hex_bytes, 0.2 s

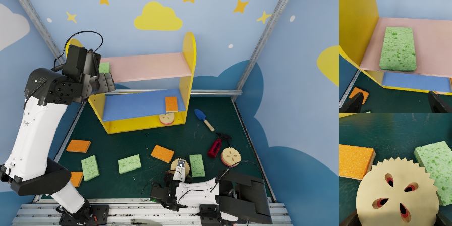R 61 764 218, 16 66 73, 98 0 -21, 85. L -275 358 436, -24 56 80, 96 0 29, 92. Camera 800, 1 78 63, 100 -2 0

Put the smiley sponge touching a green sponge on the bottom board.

7FA7FE7FF7FA8007FA290800800800800800800013
